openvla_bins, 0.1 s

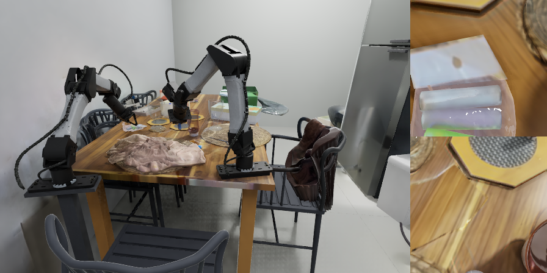R -128 -69 1144, -13 39 91, 96 -17 21, 16. L -407 -78 1289, 45 65 61, 68 20 -71, 93. Camera 451, 0 -93 -37

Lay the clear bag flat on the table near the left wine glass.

122 127 138 133 132 129 37 123 123 120 129 126 128 255
